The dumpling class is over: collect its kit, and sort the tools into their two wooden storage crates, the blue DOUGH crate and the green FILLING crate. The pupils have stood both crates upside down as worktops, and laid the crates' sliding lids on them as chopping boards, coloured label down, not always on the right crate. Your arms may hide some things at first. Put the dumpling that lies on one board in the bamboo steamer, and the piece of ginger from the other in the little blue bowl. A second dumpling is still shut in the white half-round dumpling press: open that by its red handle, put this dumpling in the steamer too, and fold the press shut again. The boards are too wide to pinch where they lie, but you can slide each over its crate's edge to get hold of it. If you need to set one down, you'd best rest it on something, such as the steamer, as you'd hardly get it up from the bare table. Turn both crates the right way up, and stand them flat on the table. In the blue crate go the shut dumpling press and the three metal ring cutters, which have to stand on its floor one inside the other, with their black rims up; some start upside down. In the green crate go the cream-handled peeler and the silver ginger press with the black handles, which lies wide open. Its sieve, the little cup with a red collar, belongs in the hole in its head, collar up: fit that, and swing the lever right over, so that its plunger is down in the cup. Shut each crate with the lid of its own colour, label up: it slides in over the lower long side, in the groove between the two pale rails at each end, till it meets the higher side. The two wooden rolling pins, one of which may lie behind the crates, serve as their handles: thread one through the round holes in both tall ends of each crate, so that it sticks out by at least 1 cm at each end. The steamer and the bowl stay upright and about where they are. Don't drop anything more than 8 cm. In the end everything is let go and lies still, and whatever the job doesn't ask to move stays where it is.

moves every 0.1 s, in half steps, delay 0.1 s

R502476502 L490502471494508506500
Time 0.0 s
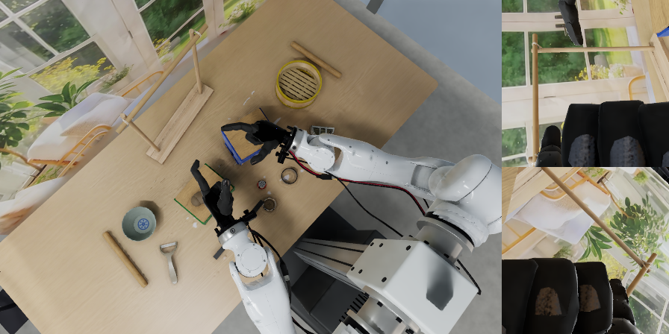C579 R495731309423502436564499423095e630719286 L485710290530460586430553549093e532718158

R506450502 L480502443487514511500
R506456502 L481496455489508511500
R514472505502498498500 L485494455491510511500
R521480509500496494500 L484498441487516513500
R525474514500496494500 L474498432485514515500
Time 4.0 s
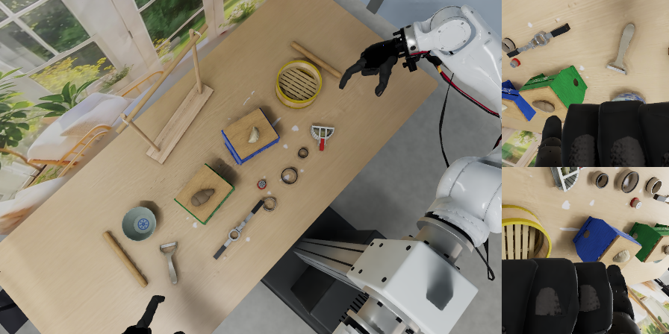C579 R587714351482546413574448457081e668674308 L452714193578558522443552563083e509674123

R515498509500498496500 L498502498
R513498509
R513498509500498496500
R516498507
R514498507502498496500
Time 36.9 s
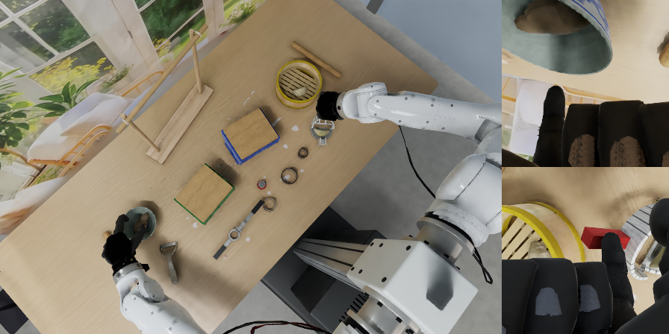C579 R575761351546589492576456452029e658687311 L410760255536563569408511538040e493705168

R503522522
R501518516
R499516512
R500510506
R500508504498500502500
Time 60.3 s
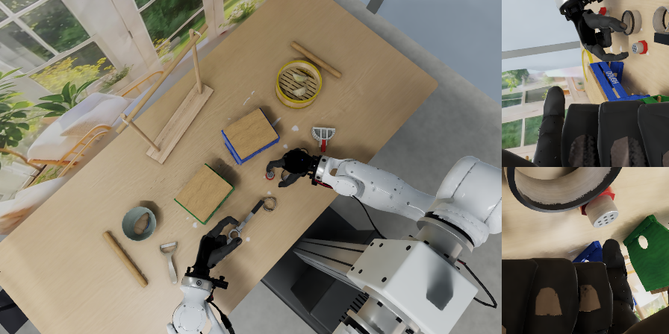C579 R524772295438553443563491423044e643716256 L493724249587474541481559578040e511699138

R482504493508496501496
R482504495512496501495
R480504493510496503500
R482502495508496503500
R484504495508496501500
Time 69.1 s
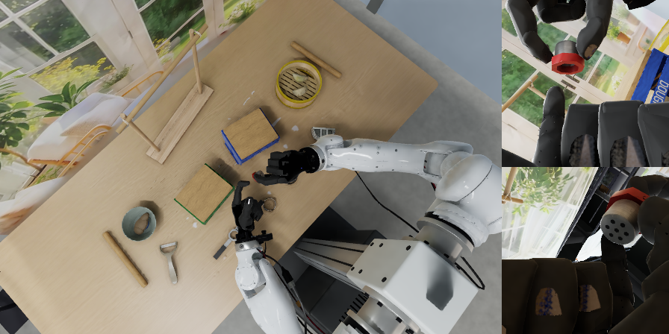C579 R510731289426552457556582504019e638714295 L502732279520420557484554582040e543719158

R493486492494504508490 L505512512501494490500
R494488494494504508490 L503512510501494492500
R494488496494504508490 L503510510501494492500
R494490494492504505490 L503510510501494490500
R494490494494504506490 L503510508501496492500
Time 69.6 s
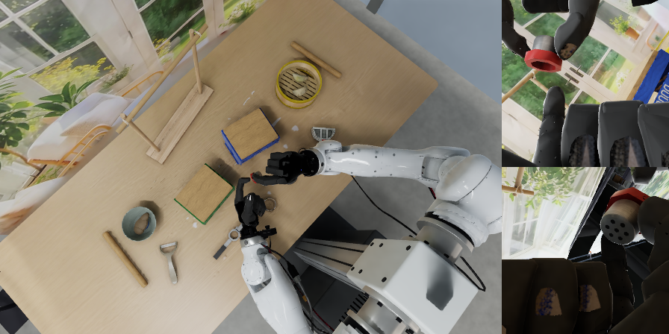C579 R508727287422545457551586497019e637715293 L503733282511418556484554583040e546720161

R496494496 L502510504
L500508500
L500506500
L500506500
L498506500
L498506498
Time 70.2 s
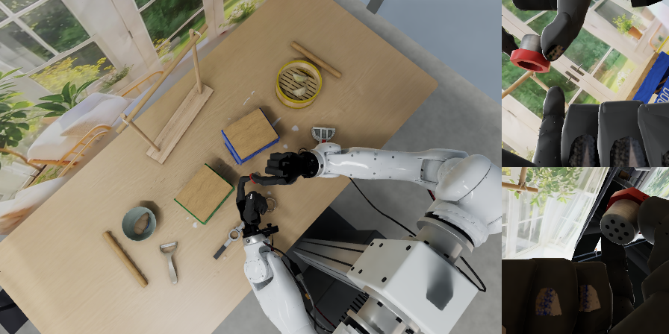C579 R508726287420543457549587495019e636716291 L504734282509417556484554583040e548720162

hold
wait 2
L504502504496498494500
L507502510495496488500
L509480517499498492500
L505466520
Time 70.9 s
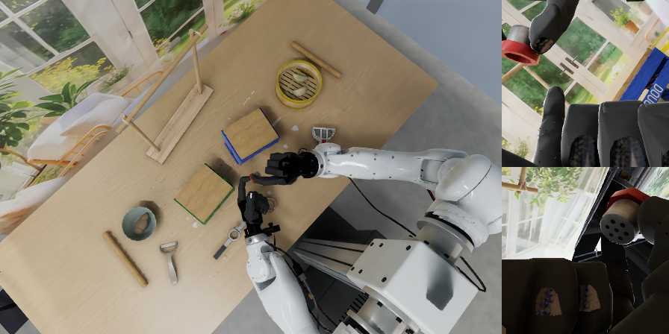C579 R508727287420543457549587495019e636716291 L505735284503419559486558580040e549720162

L503460522
L504458524
L503468516504500502467
L501480508504500502467
L504490504502502502485
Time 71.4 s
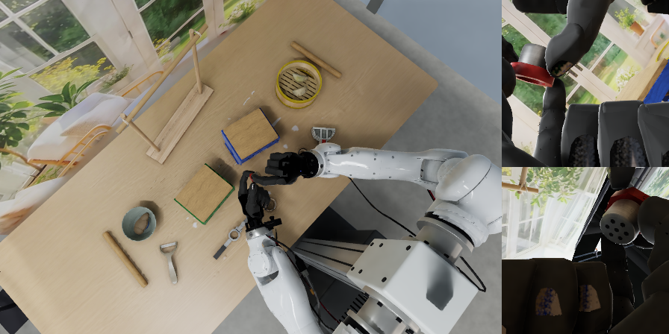C579 R508727287420543457549587495019e636716291 L504730287503419559485558580026e550720164

L504490502502502502485
L504490502502502502485
L504490502
L504492502
L504492502
L504492502
L504492502
L504492502
L504492502
L504492502
L504492502500502500516
L504492502500502500516
L504492500502502500509
hold
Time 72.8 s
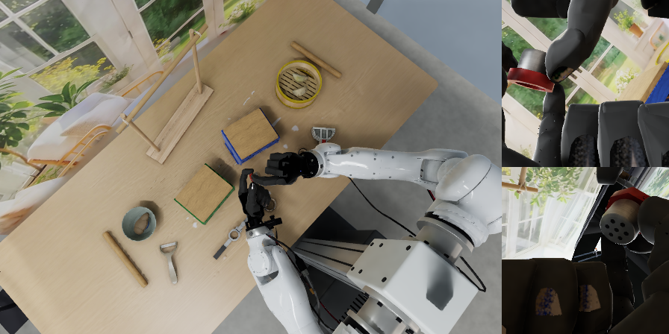C579 R508727287420543457549587495018e636716291 L505729288504419558486557581036e550720164

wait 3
L500500502
L502498504500498500500
hold
hold
L502500500500500500471
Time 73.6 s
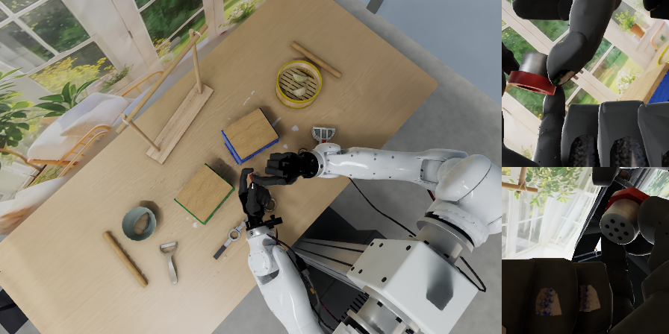C579 R508727287420543457549587495018e636716291 L505729288504419558486557581032e550720164

L502500500500500500471
L502500502500500500484
L502500502500500500484
L502500500500500500484
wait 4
R500500500500500500524
R500500500500500500524
R500500500500500500516
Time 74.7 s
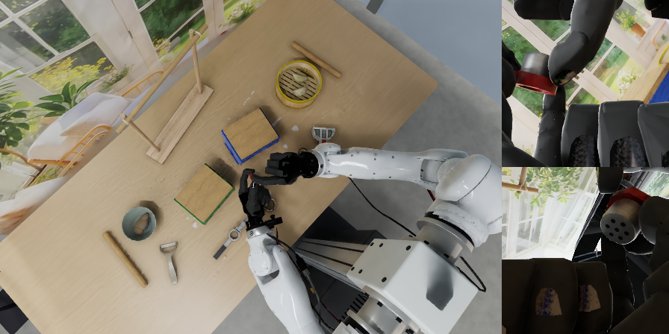C579 R508727287420543457549587495035e637716291 L506729288504419558486557581028e550720164

hold
hold
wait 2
R514494507
R527486514
R541480525 L495512488495500516490
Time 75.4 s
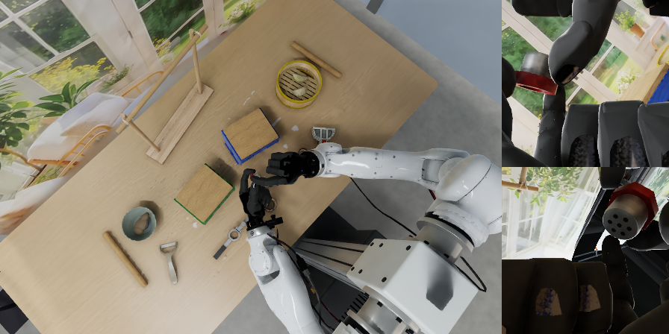C579 R511725288420543457549587495036e639714292 L505729288505419558484557581028e549720163

R546476529 L492522473492502532490
R531484518 L486532465490502535490
R510494507 L488540465488502535490
L488542465488502535490
L488540463488502535490
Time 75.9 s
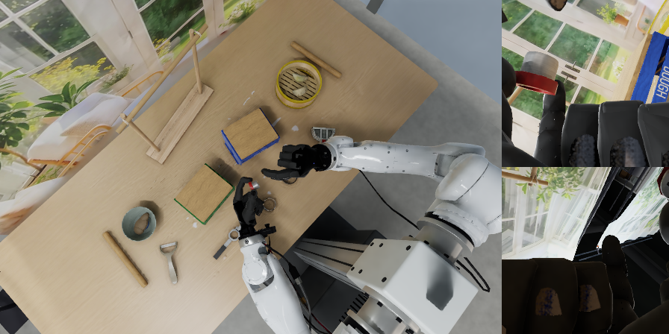C579 R516722291420543457549587495036e644711294 L503734281528428563469555577028e544719158

L488540463488502535490
L488540463488502535490
L486542463486500535490
L486542463488500535490
L488540461488500535490
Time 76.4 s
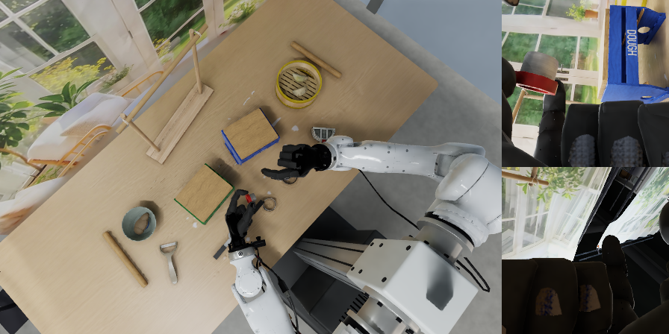C579 R516722291420543457549587495036e644711294 L501741273551447568453549574028e539717153

L486540461488500535490
L486538461488502535490
L486540463488502535490
L486540461488500535490
L486540461488500535490
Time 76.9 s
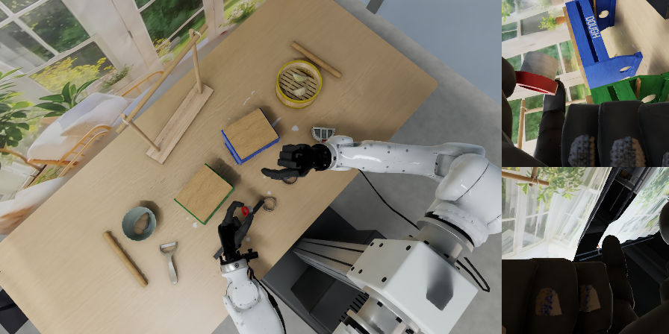C579 R516722291420543457549587495036e644711294 L498749263566476571438535570028e535714148

L486538461488502535490
L486538461488502533490
L487538459488500533490
L489538459490500535490
L489536459490500535490
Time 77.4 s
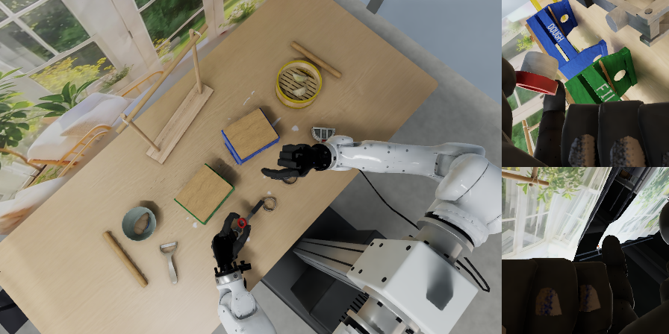C579 R516722291420543457549587495036e644711294 L496756256571502571431521569028e535712144

L489536459488500533490
L492524473493500520490
L493522478493500516490
L494526476493502522490
L492526471493502522490
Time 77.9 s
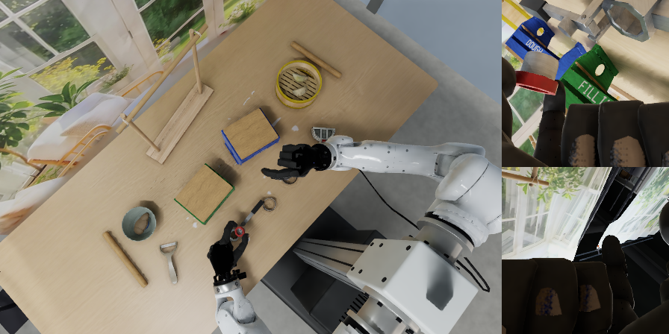C579 R516722291420543457549587495036e644711294 L494762249568525569428507569028e535710142

L493518480495500512490
L495516484496500508490
L497516484493500510490
L495518482493500512490
L497514484495500512490
